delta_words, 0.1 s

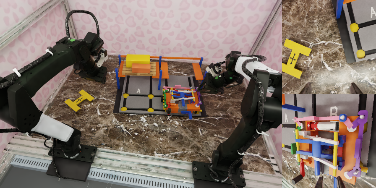R 291 602 576, -52 81 28, 84 55 -3, 18. L -191 538 576, 8 93 37, 95 4 -30, 52. Camera 746, 0 74 67, 100 0 0

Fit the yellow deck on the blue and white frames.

R right 0 tipaway 0 open 1 L left 23 down 29 away 4 tipnear 1 cw 8 tipright 3 close 1
